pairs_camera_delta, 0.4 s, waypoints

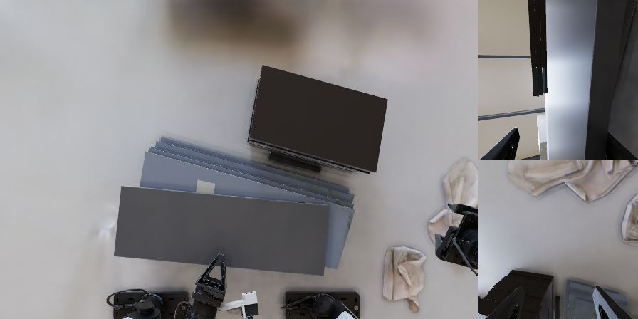R 446 135 658, 11 -22 97, -24 94 24, 70. L -43 230 707, 31 -91 28, -2 29 96, 79. Camera 849, 0 -4 -100

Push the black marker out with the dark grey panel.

R: rotation rx=+0.1 ry=+0.0 rz=-0.1 grip=-1 | L: position x=-4 y=-2 z=+8 rotation rx=+0.7 ry=+0.0 rz=-1.0 grip=+1
